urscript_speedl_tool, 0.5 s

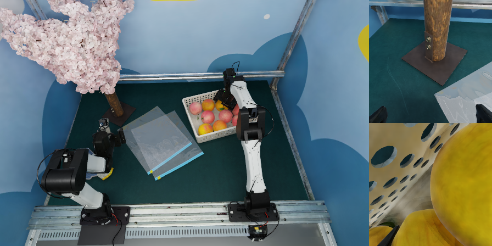R 195 929 752, -12 96 24, 84 23 -49, 70. L -371 890 562, -14 38 91, 99 1 15, 91. Camera 966, -1 83 56, 100 2 0

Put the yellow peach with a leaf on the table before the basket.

speedl(in_tool([0.001, -0.024, -0.176, 0.14, 0.18, -0.02]), a=5) # right
rq_move(74) # right
speedl(in_tool([0.000, 0.000, 0.000, 0.00, 0.00, 0.00]), a=5) # left
rq_move(0) # left
